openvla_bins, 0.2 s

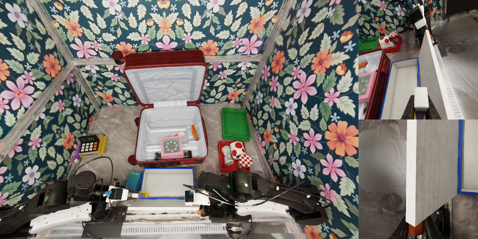R 95 367 621, -41 76 51, 1 -55 83, 21. L -172 289 590, 90 24 36, -6 89 -45, 14. Camera 897, -2 -64 -77

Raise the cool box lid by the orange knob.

128 128 128 127 127 129 29 129 128 128 129 127 127 0
